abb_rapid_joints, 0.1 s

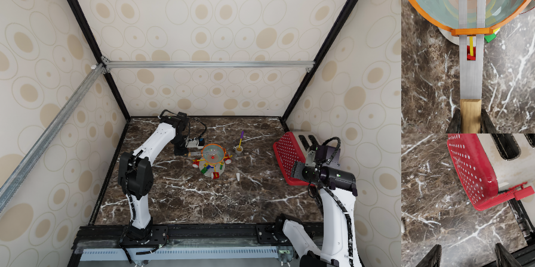R joints -20 50 62 -70 2 3, 195 -380 231, 49 -21 -85, -39 -92 0, 60. L joints -22 109 100 -74 12 63, 343 127 153, 2 -22 -97, -100 -7 0, 20. Camera -120 66 885, 63 -2 -77, -2 -100 1
T_ROB_R: MoveAbsJ [-19.6,49.9,62.5,-69.7,2.4,3.1], vmax, fine, tool0;
T_ROB_R: g_MoveTo 60.2;
T_ROB_L: MoveAbsJ [-21.9,109.4,99.8,-74.4,11.7,63.0], vmax, fine, tool0;
T_ROB_L: g_MoveTo 19.7;

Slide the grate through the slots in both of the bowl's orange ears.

T_ROB_R: g_MoveTo 60.0;
T_ROB_L: MoveAbsJ [-24.1,110.4,101.7,-73.9,10.3,59.9], vmax, fine, tool0;
T_ROB_L: g_MoveTo 12.8;
